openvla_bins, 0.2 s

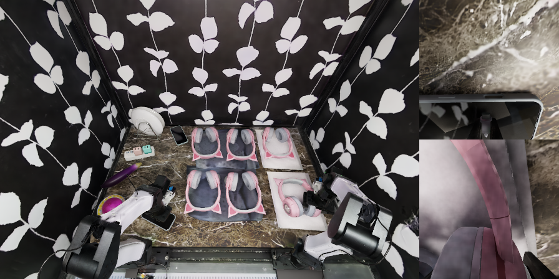R 473 315 854, 3 66 75, 94 23 -24, 70. L -217 344 843, -2 63 78, 90 35 -26, 10. Camera 897, 2 -64 -77

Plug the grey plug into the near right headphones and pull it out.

128 128 128 128 128 128 194 129 122 123 129 129 129 0
